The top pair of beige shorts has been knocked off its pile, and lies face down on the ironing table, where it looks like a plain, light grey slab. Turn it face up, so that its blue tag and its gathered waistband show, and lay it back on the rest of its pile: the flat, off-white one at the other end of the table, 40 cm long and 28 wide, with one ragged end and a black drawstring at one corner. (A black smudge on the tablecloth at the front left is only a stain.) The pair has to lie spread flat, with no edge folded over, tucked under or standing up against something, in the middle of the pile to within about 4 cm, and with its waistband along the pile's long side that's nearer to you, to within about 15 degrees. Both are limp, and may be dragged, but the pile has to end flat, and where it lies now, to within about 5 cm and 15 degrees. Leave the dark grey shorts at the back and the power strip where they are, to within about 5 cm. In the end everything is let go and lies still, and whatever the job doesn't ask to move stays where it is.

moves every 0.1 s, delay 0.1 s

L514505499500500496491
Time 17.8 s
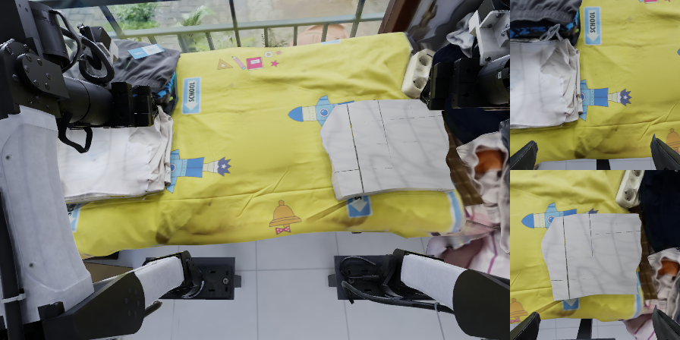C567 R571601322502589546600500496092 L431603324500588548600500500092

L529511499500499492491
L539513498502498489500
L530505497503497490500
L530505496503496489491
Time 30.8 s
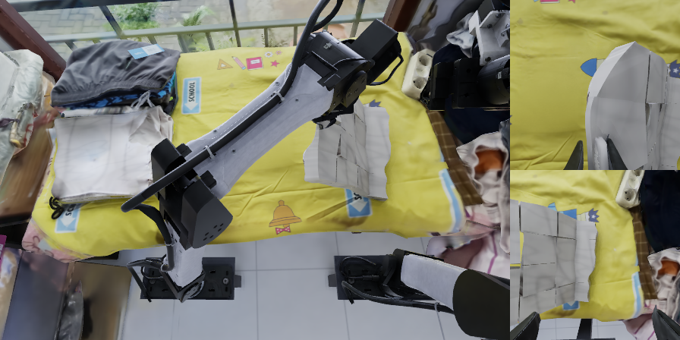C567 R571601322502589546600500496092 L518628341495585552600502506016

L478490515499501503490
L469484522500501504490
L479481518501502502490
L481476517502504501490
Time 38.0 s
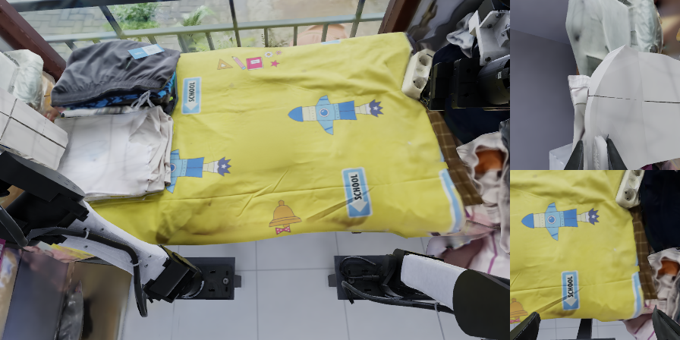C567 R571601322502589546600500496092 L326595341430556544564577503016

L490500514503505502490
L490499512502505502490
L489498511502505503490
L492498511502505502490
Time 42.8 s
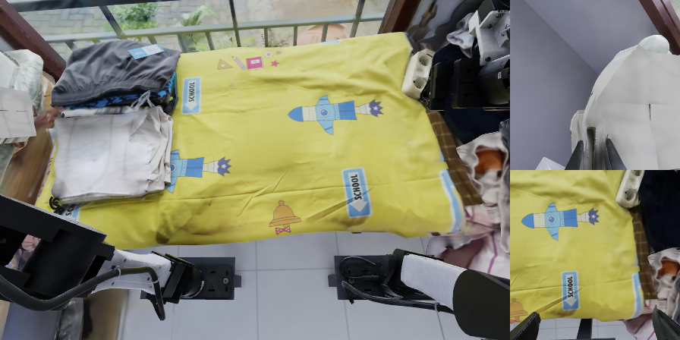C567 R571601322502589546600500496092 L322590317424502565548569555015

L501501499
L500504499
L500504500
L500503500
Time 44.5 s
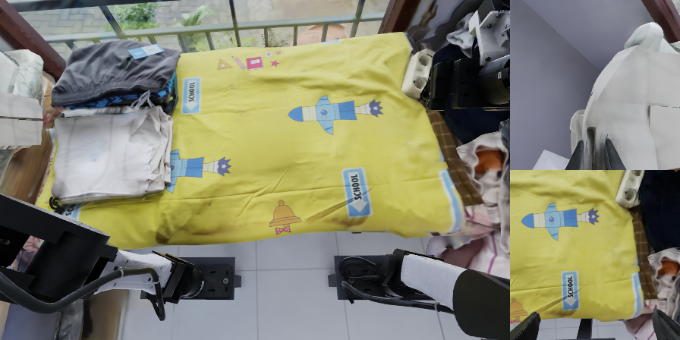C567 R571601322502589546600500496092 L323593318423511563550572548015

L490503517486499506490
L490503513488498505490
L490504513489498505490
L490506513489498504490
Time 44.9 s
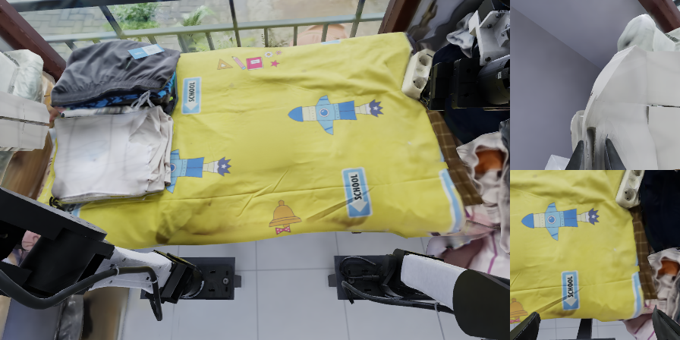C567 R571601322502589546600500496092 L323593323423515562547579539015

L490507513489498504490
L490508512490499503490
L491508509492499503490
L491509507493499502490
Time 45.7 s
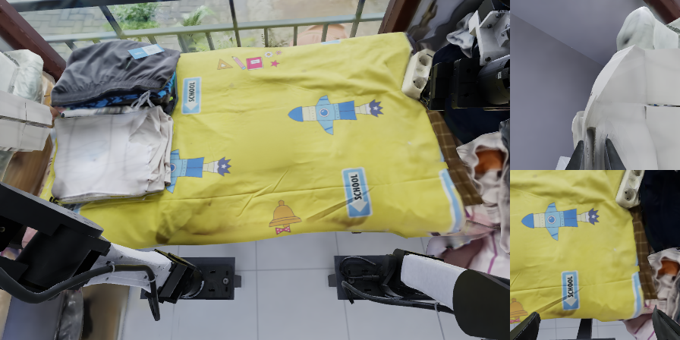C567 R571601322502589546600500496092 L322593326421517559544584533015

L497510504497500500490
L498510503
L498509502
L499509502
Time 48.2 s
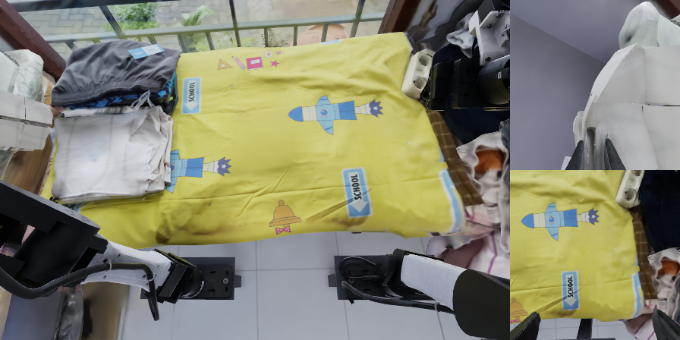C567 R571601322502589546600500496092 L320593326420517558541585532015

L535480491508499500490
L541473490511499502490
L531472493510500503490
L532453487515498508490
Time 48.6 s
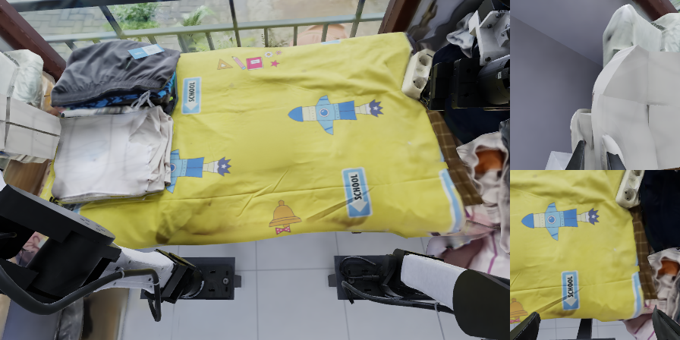C567 R571601322502589546600500496092 L329600326423523559548582531014

L540436483520497511490
L534437485518498511490
L524437490516499511490
L524437489517499512490
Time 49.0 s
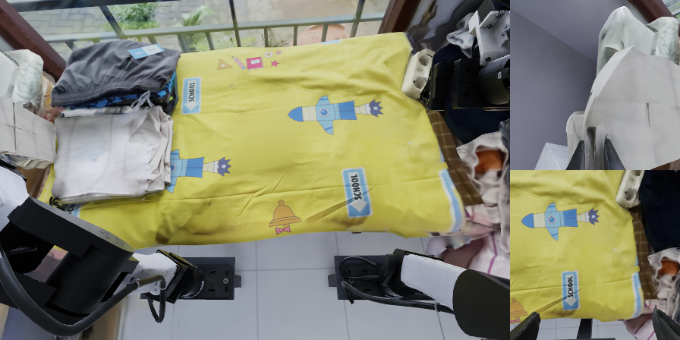C567 R571601322502589546600500496092 L337601323421520558548580536014

L531436487519498512490
L529435489518499512490
L528434489518499512490
L523435490517499512490
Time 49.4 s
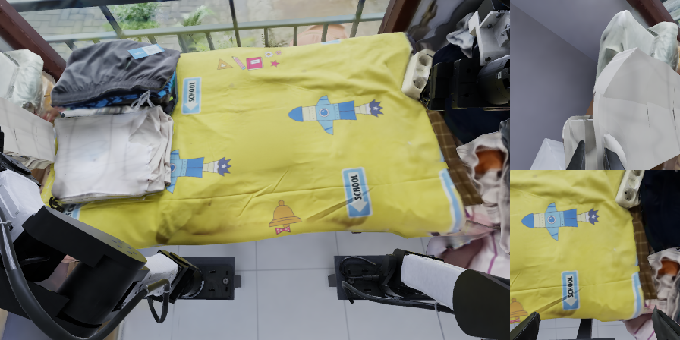C567 R571601322502589546600500496092 L341601321420517558547578542013

L525435490517500512490
L525434489518500513490
L525435489518500513490
L524435489517500513490
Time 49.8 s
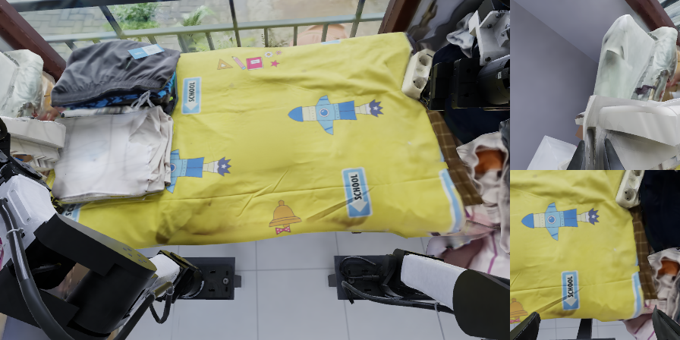C567 R571601322502589546600500496092 L345601319419514557545577545013

L523435491517500512490
L523439492516501511490
L522439491516500512490
L521438490516500512490
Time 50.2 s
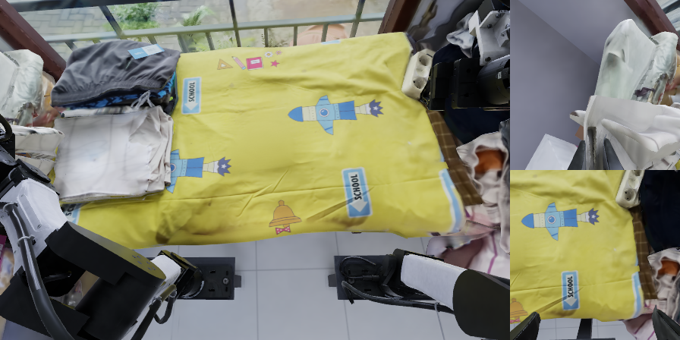C567 R571601322502589546600500496092 L348600319419512558545575548012

L518438491515500512490
L516438491514500512490
L515439492514501512490
L515439492514501512490
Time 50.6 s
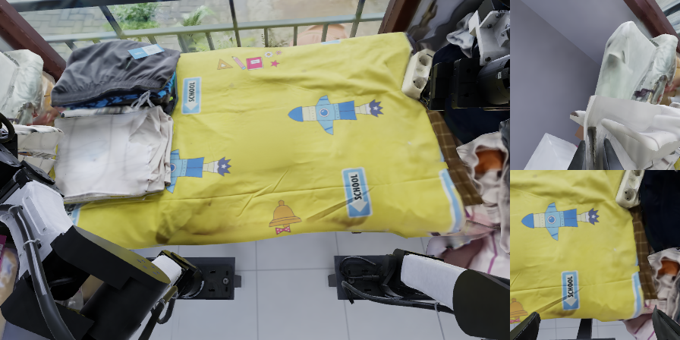C567 R571601322502589546600500496092 L349600318419511557544575549012

L515439492514501512490
L514439492514501512490
L513445493512500511490
L510459495508500508490
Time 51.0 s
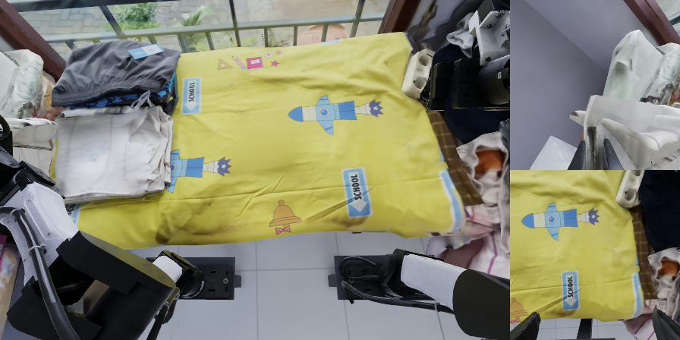C567 R571601322502589546600500496092 L351593317418503558541574554012

L506472498505500505490
L502481499503500503490
L500489500
L500494500
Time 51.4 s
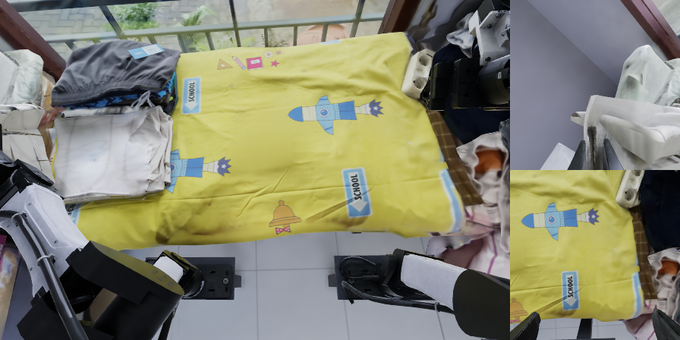C567 R571601322502589546600500496092 L352586317419496558538573557012

L500497500
hold
hold
hold
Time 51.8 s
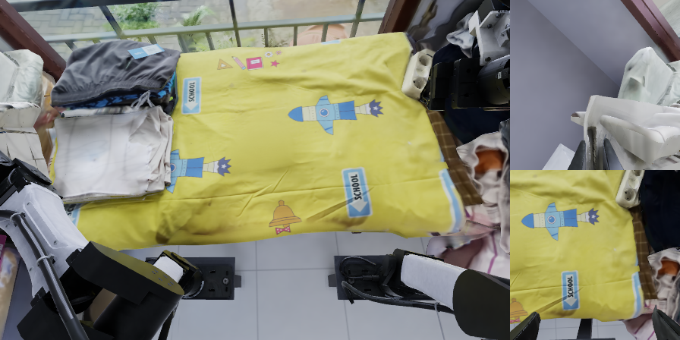C567 R571601322502589546600500496092 L352584317419495558537573558012

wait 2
L502507486499500501490
L504513472498499502490
L505517474
L510531478495498501490
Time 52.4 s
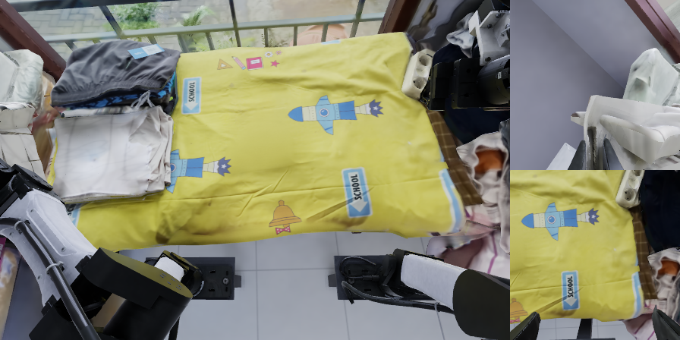C567 R571601322502589546600500496092 L354582312418492556534573560012

L515542482492498502490
L523546490490496504490
L528542499489494507490
L523535503490493506490
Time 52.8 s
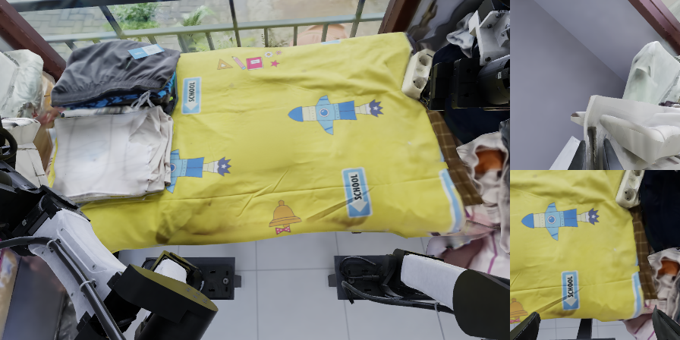C567 R571601322502589546600500496092 L362589308417487555526577558012

L523535505490491505490
L524536506489488506490
L524536506489488506490
L522540505487488505490
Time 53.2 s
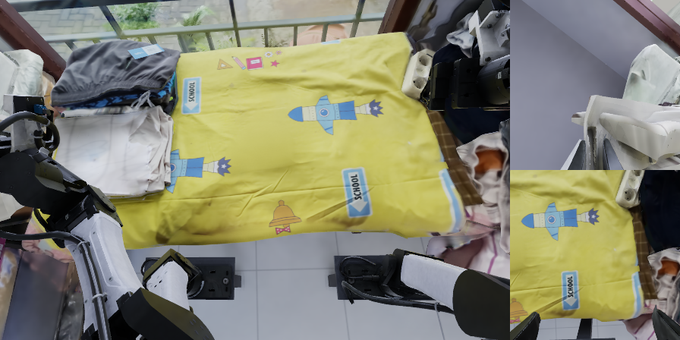C567 R571601322502589546600500496092 L374592314418480553516581556012

L521543506486487504490
L520547509485488504490
L519552513483489502490
L519555515481490500490
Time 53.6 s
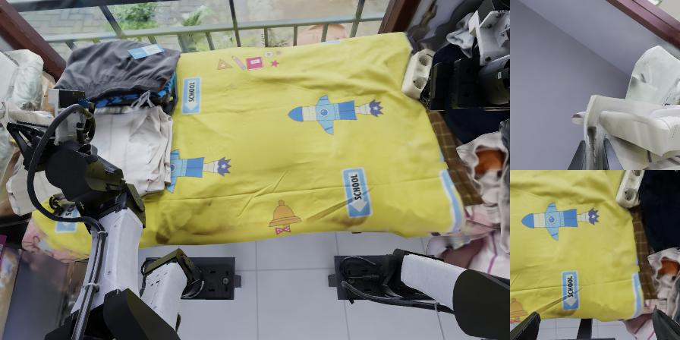C567 R571601322502589546600500496092 L382596317416474548506583555012

L520554516481492499490
L519557516480493498490
L518560515479493497490
L518561514479494497490
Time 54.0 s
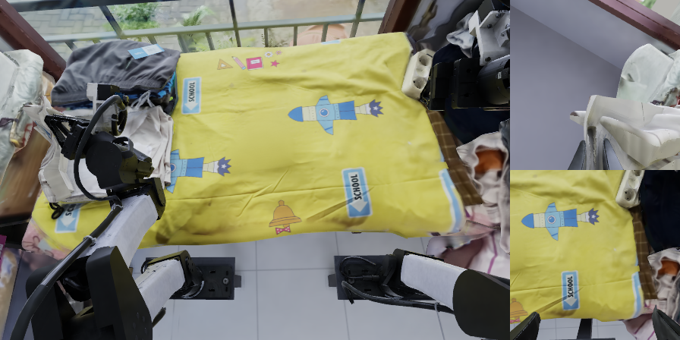C567 R571601322502589546600500496092 L391604325415476548503587549012

L518560513480496496490
L518560513481497496490
L517558512483498496490
L513564512481497495490
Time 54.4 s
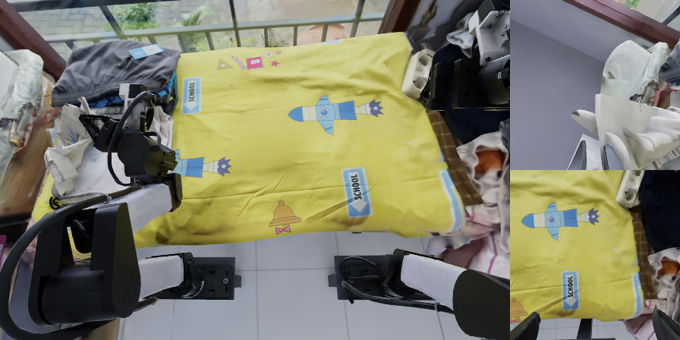C567 R571601322502589546600500496092 L401615334416483551506591541010

L510568510480496495490
L506569506481495495491
L504572502482495494492
L500575498483493494492
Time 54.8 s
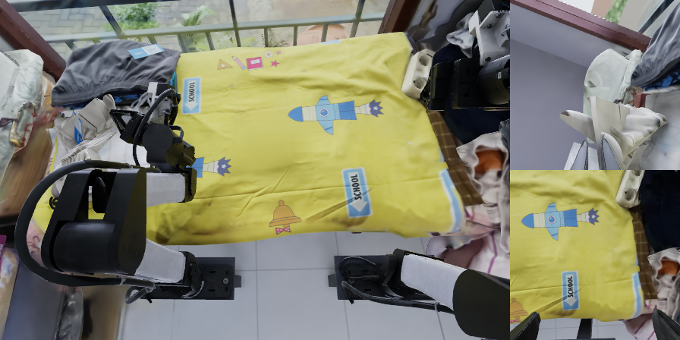C567 R571601322502589546600500496092 L408624341418490556510594532009

L496568492485492494492
L492565488485490494492
L490555486488490495492
L487552484489489496492
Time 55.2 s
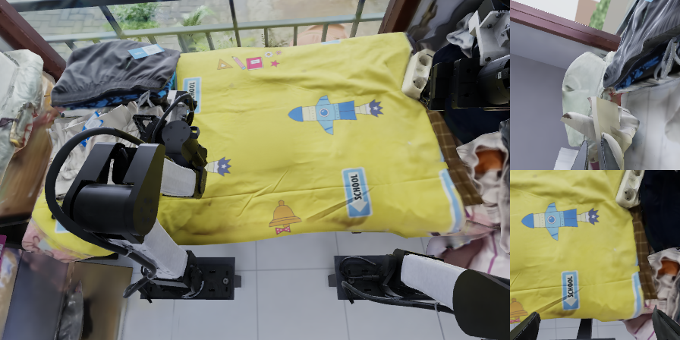C567 R571601322502589546600500496092 L411640346419500558517596523008

L489545484490491497492
L490539485490492497492
L491536485490493498492
L491533484491494499492
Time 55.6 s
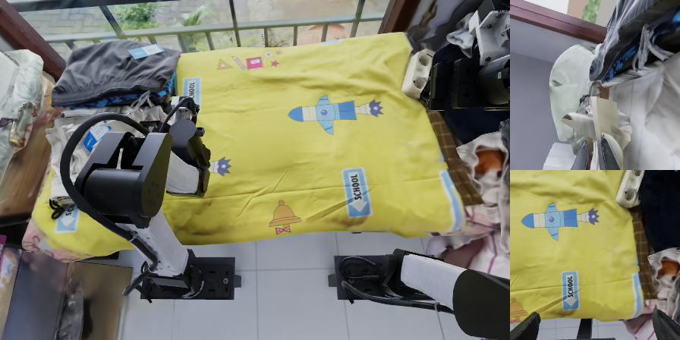C567 R571601322502589546600500496092 L411646347418505557520596521008

L491533484491494499492
L491533484490494499492
L491532484490494499492
L491532484490494499492
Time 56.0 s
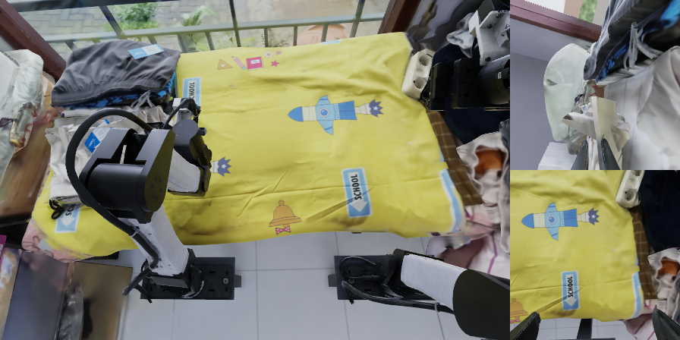C567 R571601322502589546600500496092 L411650347418507556521596519008

L491530483491494500492
L491528482491494500492
L491526482491495500492
L490524482492495501492
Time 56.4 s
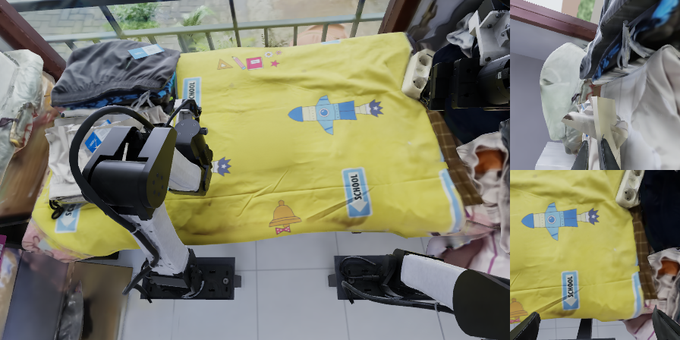C567 R571601322502589546600500496092 L412651348418508556522596519008

L490524482491495501492
L490525482490495501492
L491521483491495501492
L491516484493495501493
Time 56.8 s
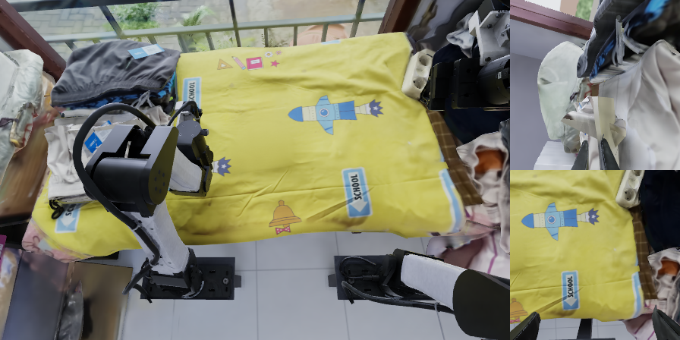C567 R571601322502589546600500496092 L411654347417509555522596516008

L492511487496496500493
L494506492498497500493
L496502496
hold
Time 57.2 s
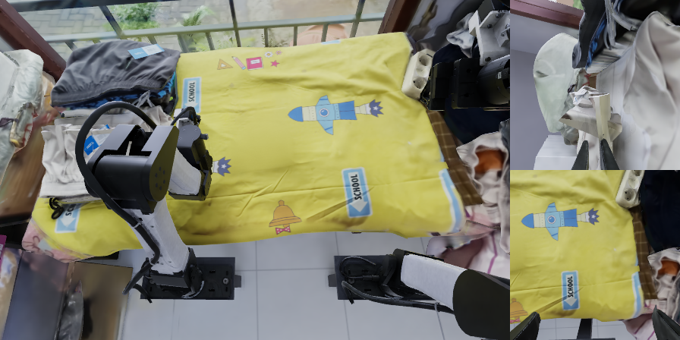C567 R571601322502589546600500496092 L410657343415511552521597513008

hold
hold
hold
hold
L502502501498501499514
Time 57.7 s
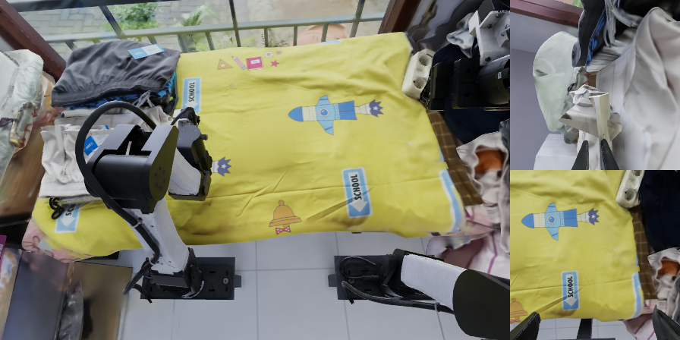C567 R571601322502589546600500496092 L409657343415512551521597513008

L503504501498501498513
L508501503499501496519
L517496509502503494510
L532483509509503492511
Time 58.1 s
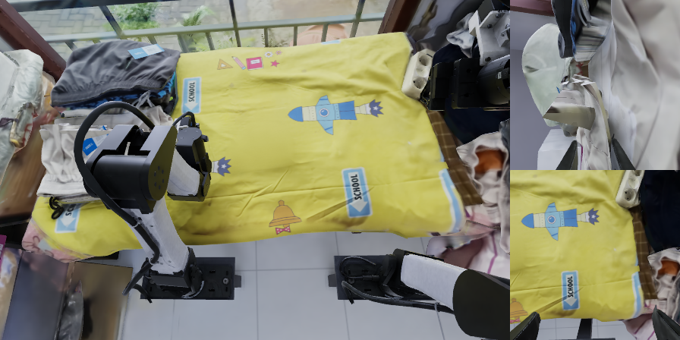C567 R571601322502589546600500496092 L407664338413519546521598499027

L544469511517502491506
L549462513523502490500
L539455509530497485500
L529452502533493481500
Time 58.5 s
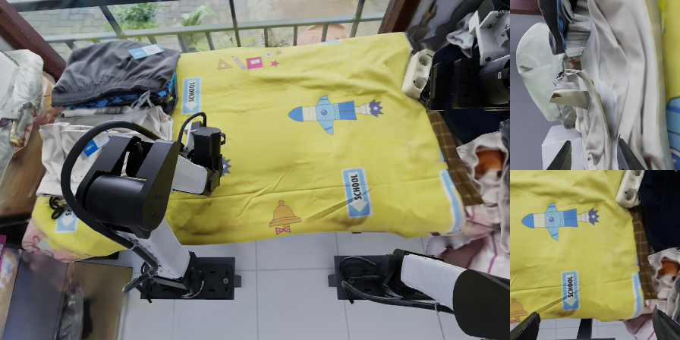C567 R571601322502589546600500496092 L416663334413525543524597492035

L523450502538490476505
L523453505542490474505
L522460506543489473500
L521466505540490472500
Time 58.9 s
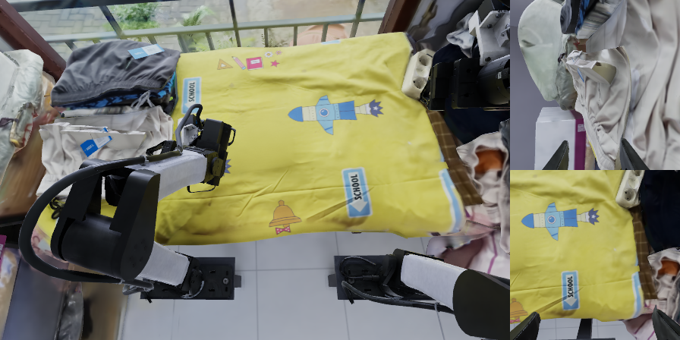C567 R571601322502589546600500496092 L418652327411529535534594510040

L520471505538490471500
L519474503536490471500
L519478502534491471500
L518481500531491472500
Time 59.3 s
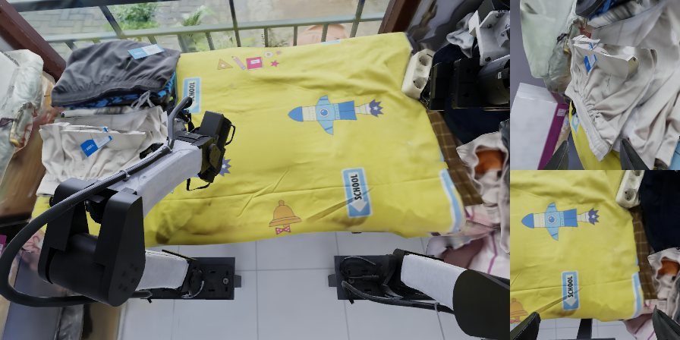C567 R571601322502589546600500496092 L419645323412536530546580538040

L515482498529491472500
L512483496528491472500
L508483494527491473500
L503484492525491473500
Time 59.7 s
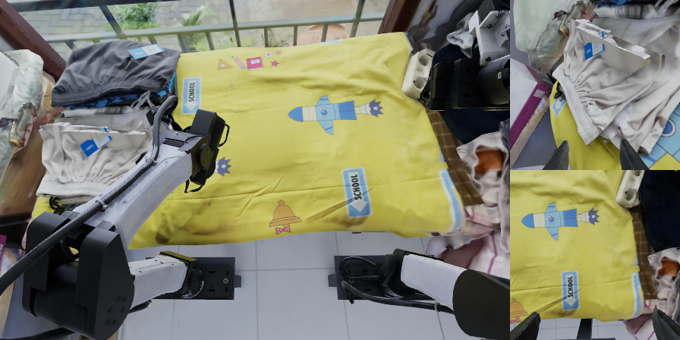C567 R571601322502589546600500496092 L419642317416546529554559560040

L500486490523491474505
L497489487521492475505
L495493485519493476500
L494495484518495476500
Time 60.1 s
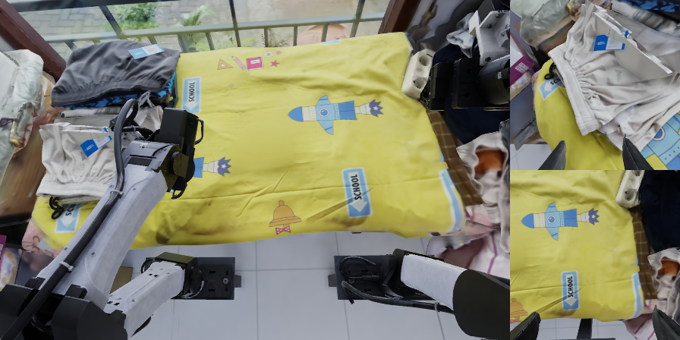C567 R571601322502589546600500496092 L414637311423557528552532579044

L494496485517496477500
L494496487517497477500
L495497491517499477500
L497498494517500478500
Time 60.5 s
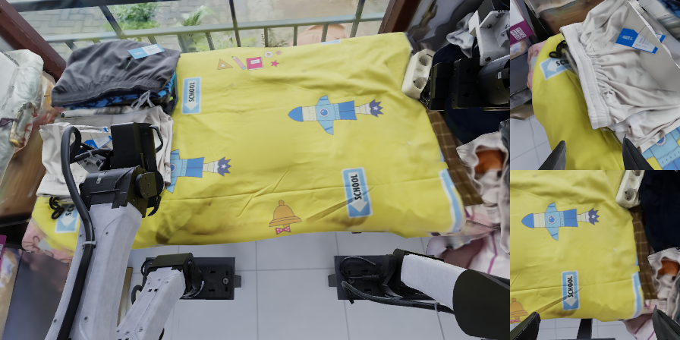C567 R571601322502589546600500496092 L407637301430566526541507591044

L499499497518502478500
L499499499519503479500
L499499502520504480500
L500498505521505481500
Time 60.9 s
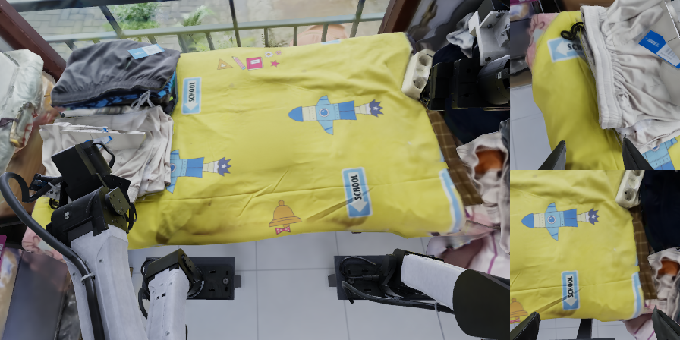C567 R571601322502589546600500496092 L399638291441576527522483596044

L500498507521505481500
L498498509522505482500
L498498511522506484500
L498497515521508487500
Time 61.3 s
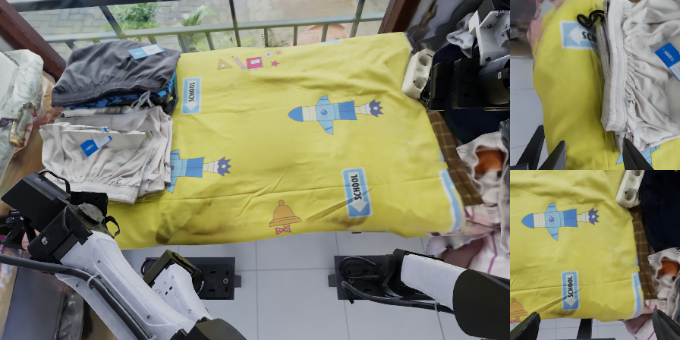C567 R571601322502589546600500496092 L395641285452582532503465594044

L499494517520509491500
L502490520516511496500
L502489520514510498500
L500489518513509499500
